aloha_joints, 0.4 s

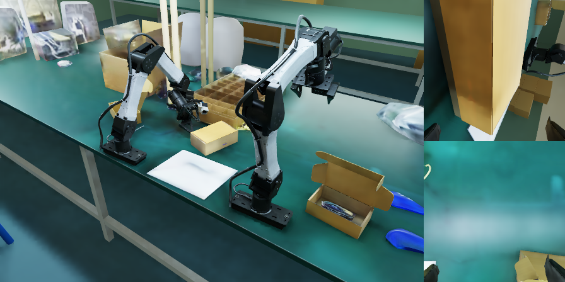R joints -12 77 99 -85 -5 -11, 272 -353 323, 47 -1 -88, 0 -100 1, 92. L joints -7 118 69 -67 60 29, 256 130 73, -34 -82 -46, -15 -43 89, 92. Camera -732 -579 785, 71 44 -55, 53 -85 0
[-0.128, 2.061, 1.197, -1.175, 1.043, 0.508, 1.00, -0.212, 1.344, 1.728, -1.481, -0.082, -0.190, 1.00]

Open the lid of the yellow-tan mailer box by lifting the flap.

[-0.127, 2.069, 1.200, -1.177, 1.067, 0.514, 1.00, -0.212, 1.344, 1.728, -1.481, -0.082, -0.190, 1.00]
